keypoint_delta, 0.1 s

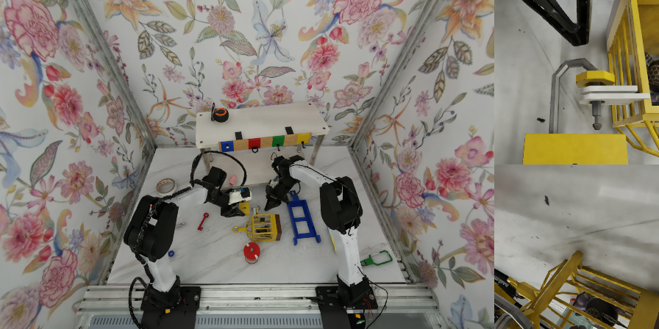R 75 811 428, -52 78 -36, 86 49 -18, 0. L -31 803 424, 70 71 1, 4 -2 -100, 54. Camera 878, -1 77 64, 100 1 0

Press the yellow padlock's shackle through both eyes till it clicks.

L501496501499501542502498461
